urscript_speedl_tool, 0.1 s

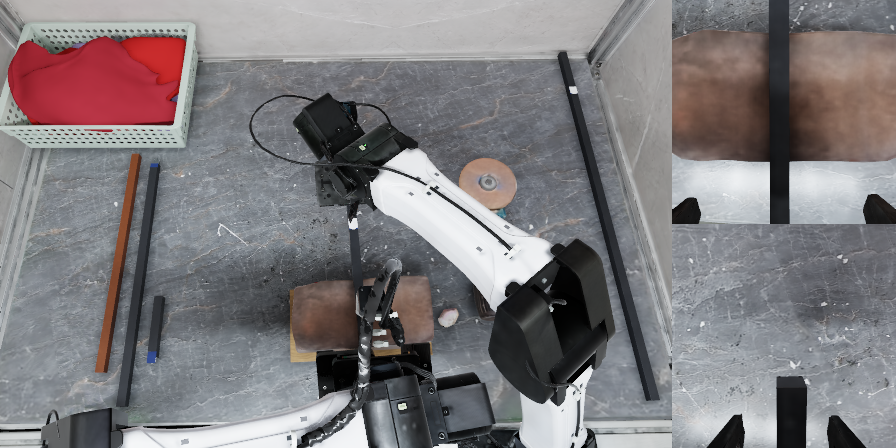R 20 673 337, -3 93 38, 100 0 8, 49. L 45 649 66, -5 89 46, 100 1 9, 94. Camera 781, 0 93 37, 100 0 0

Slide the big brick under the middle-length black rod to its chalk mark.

speedl(in_tool([0.000, 0.000, 0.000, 0.00, 0.00, 0.00]), a=5) # right
rq_move(121) # right
speedl(in_tool([0.000, 0.000, 0.000, 0.00, 0.00, 0.00]), a=5) # left
rq_move(1) # left
